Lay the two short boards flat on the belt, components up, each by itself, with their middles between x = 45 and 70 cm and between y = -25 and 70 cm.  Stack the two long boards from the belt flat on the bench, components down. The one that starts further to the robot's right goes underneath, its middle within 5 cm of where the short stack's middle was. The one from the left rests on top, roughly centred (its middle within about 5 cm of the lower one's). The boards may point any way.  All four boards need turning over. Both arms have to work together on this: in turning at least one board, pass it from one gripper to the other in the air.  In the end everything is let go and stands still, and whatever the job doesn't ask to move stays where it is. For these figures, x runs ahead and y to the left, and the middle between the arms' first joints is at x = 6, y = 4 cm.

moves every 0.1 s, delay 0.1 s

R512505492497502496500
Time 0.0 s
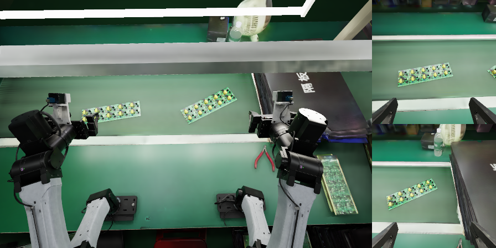C567 R563644320496554584600501504095 L409647318502557582600498499095

R525510484495505491500
R531513480493506489500
R531516476492505487493
R530517473490504486493
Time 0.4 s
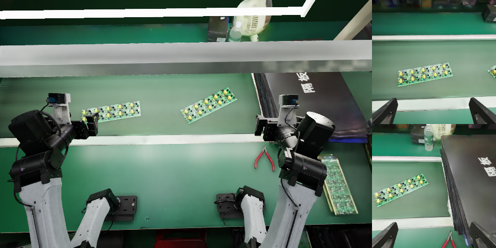C567 R572647315507558581600493496092 L409647318502557582600498499095

R528517474490504487500
R527517473489503486500
R527519472489503486500
R525519473489503487500
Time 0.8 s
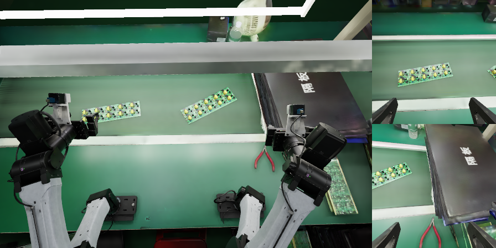C567 R580650307520562576597480490089 L409647318502557582600498499095

R525518473489503487492
R526517472489503486492
R525516474490503487500
R526517474489503487500
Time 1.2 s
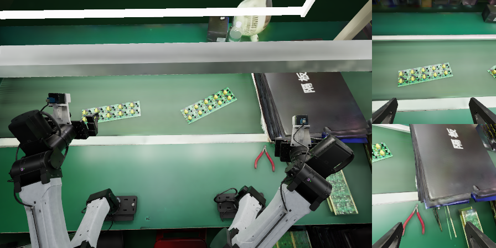C567 R591656297536567565592464485082 L409647318502557582600498499095

R527517474489503487500
R526516476490503487500
R528515477491504486492
R530513478491503484492
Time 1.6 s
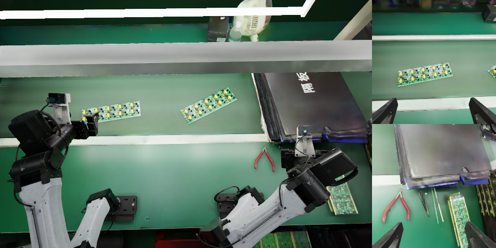C567 R598662289545570556588455484080 L409647318502557582600498499095

R531511479492504485500
R534511479491504484500
R535511479491504484500
R535511480491504484500
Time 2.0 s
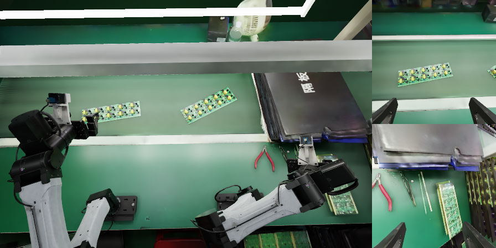C567 R606668281557569545581444484074 L409647318502557582600498499095

R536511480491504484493
R538511481490504483493
R537510482491505484500
R539512483490505484500
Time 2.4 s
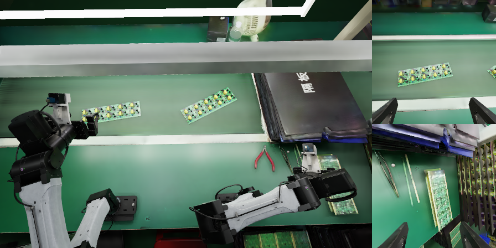C567 R617676273568566533572432486068 L409647318502557582600498499095

R541512483490506483500
R536508486491505484500
R536509487491506483493
R537508488491506482493
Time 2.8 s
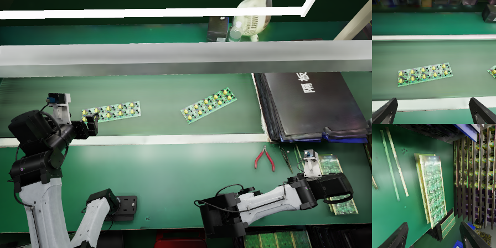C567 R625683269574562524566425490067 L409647318502557582600498499095

R536511490491507481493
R535511493491507481500
R530506498492506480500
R526500502493505479500
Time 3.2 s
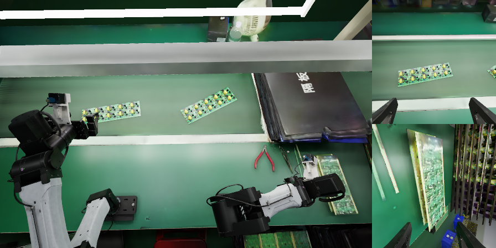C567 R633696265581558511558419496059 L409647318502557582600498499095

R521491503496504482500
R517489503498504483495
R513489504498503484495
R509496506498502486500
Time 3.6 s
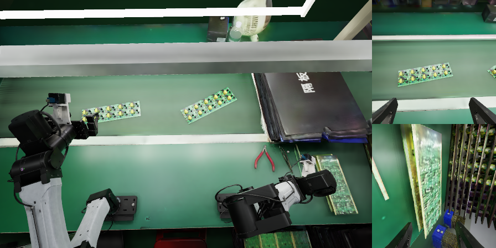C567 R636698267587549507549413499056 L409647318502557582600498499095

R507496504499502489500
R506492504500502490500
R505490504500502490500
R503495505499502491500
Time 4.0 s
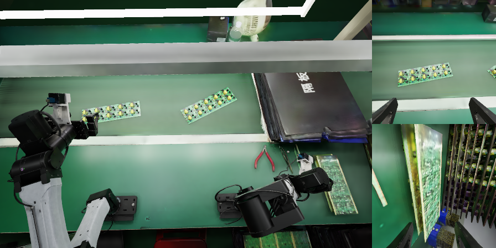C567 R637700268590543505543410501055 L409647318502557582600498499095

R502498504499502493500
R501497503500502493500
R502493503501502492500
R502493502501501493500
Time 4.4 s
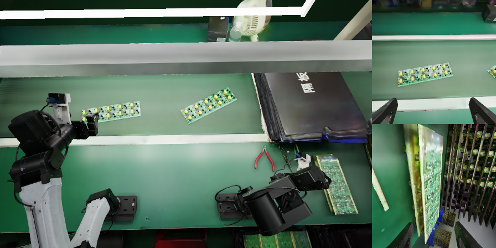C567 R637701269592540504540408503055 L409647318502557582600498499095

R502493501501501495500
R502492501501501496500
R502494501501501497500
R502494501501500497500
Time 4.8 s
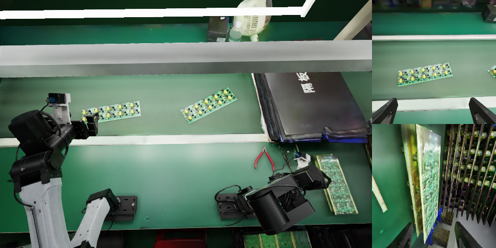C567 R637701269592538503538407503055 L409647318502557582600498499095

R502495501
R501497501
hold
hold
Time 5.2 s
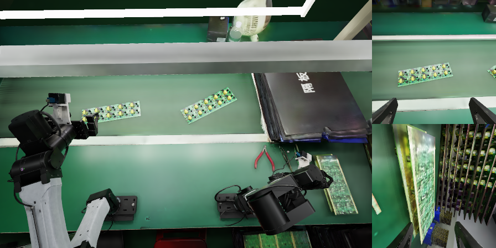C567 R637699270594535503535406502055 L409647318502557582600498499095

R499502500
R499502500
R499502500
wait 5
R507509498
R514517496
R513513496
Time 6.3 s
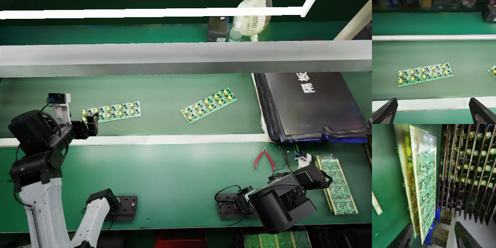C567 R638704269592539502539408504055 L409647318502557582600498499095

R517501498502500496500
R521490502504500492500
R520492502503500494500
R521491502503499494500
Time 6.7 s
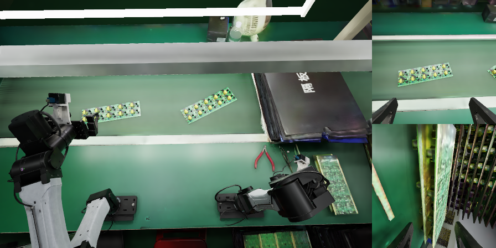C567 R640709268591540501540409504055 L409647318502557582600498499095

R521488503503499494500
R520490503503499495500
R518491503502499496500
R516492502502499496500
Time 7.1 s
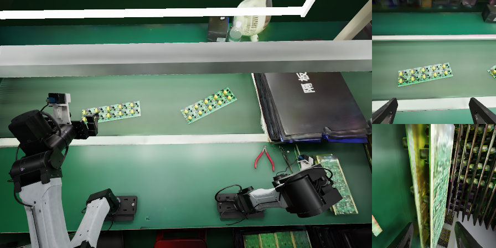C567 R644708268592539502539408503055 L409647318502557582600498499095

R516493502502499497500
R514494501502500497500
R513493502502500497500
R512494501501500497500
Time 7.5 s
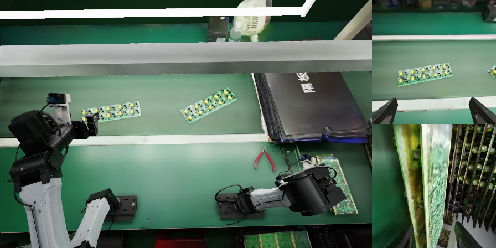C567 R647708268593538502538407503055 L409647318502557582600498499095

R511494501
R511494501
R510495501
R510495501
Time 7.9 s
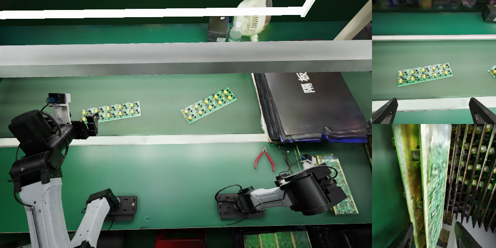C567 R647708268593537502537407503055 L409647318502557582600498499095

R510494501
R510495501
R510495501
R510495501
R504493500
R500492500
R498492500
R498492500
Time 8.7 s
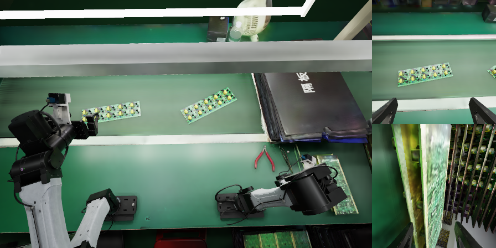C567 R647708268593537502537407503055 L409647318502557582600498499095

R498494499
R501496499
R503496500
R506498500
